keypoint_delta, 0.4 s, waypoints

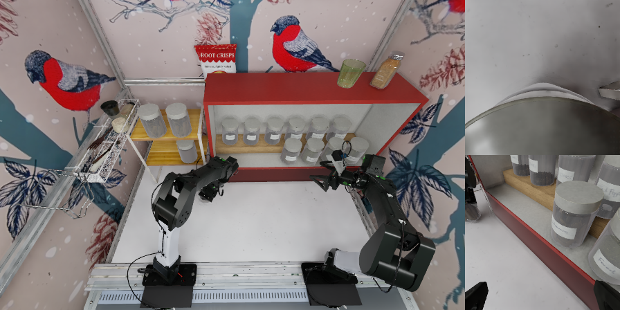R 352 641 459, -69 39 61, 67 1 75, 91. L -126 804 458, -46 87 16, 33 0 94, 80. Camera 883, 0 76 65, 100 0 0

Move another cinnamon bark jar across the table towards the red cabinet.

R500499501497501494502502501 L503509501490500489496495502
